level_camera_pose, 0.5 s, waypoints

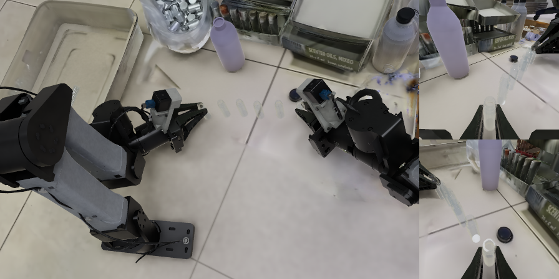R 15 647 273, -63 40 67, 72 0 69, 16. L -196 650 298, 83 25 50, 51 -1 -86, 16. Camera 696, -25 91 32, 97 26 0
R504662318437540567572500569016 L451663324583525550551499414016

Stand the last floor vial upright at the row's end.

R504663318437540567573500569003 L451662325583525550552499415033
